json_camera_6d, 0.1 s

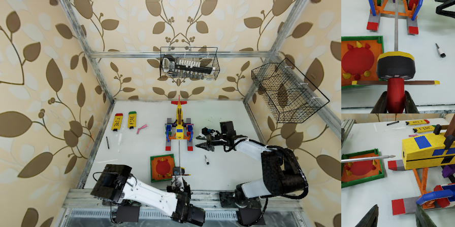R 159 167 821, -88 16 45, 19 -75 63, 46. L 46 329 694, 13 -18 97, 98 -10 -15, 20. Camera 871, -2 -64 -77
{"right": {"position": [0.159, 0.167, 0.821], "rotation": [-0.441, -0.642, -0.627, 0.189, -0.750, 0.634], "gripper": 0.046}, "left": {"position": [0.046, 0.329, 0.694], "rotation": [-0.120, -0.978, -0.170, 0.985, -0.096, -0.146], "gripper": 0.020}}

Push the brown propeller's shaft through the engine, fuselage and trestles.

{"right": {"position": [0.159, 0.167, 0.821], "rotation": [-0.441, -0.642, -0.627, 0.190, -0.750, 0.634], "gripper": 0.047}, "left": {"position": [0.050, 0.324, 0.696], "rotation": [-0.125, -0.976, -0.177, 0.984, -0.098, -0.152], "gripper": 0.000}}
